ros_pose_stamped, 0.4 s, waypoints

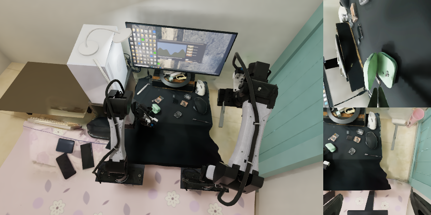R 274 -249 425, 45 0 -89, -1 -100 0, 92. L 412 106 45, 63 -56 -53, -38 37 -85, 0. Camera -131 8 1062, 48 3 -88, 7 -100 1
right_pose: {position: {x: 0.2739, y: -0.2486, z: 0.4247}, orientation: {x: 0.973, y: -0.003, z: 0.230, w: 0.001}}
right_gripper: {position: 0.0918}
left_pose: {position: {x: 0.4118, y: 0.1057, z: 0.0445}, orientation: {x: -0.349, y: 0.803, z: -0.439, w: 0.204}}
left_gripper: {position: 0.0001}

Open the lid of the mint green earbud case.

right_pose: {position: {x: 0.2740, y: -0.2486, z: 0.4248}, orientation: {x: 0.973, y: -0.003, z: 0.231, w: 0.001}}
left_pose: {position: {x: 0.3957, y: 0.1002, z: 0.0282}, orientation: {x: -0.357, y: 0.805, z: -0.435, w: 0.189}}
left_gripper: {position: 0.0000}
